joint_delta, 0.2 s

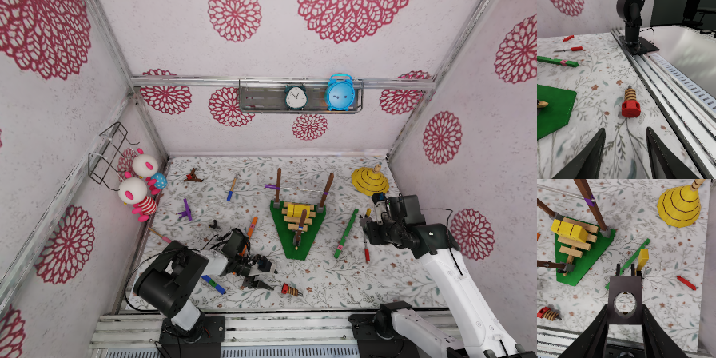R joints 7 60 61 -61 -1 0, 247 -270 205, 50 7 -86, 14 -99 0, 39. L joints -30 95 26 5 62 60, 142 50 41, -27 -86 -43, -95 30 -1, 53. Camera -93 83 909, 62 -3 -79, -2 -100 2

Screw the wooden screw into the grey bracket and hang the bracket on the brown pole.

R500500500500500500461 L518522469544537515501
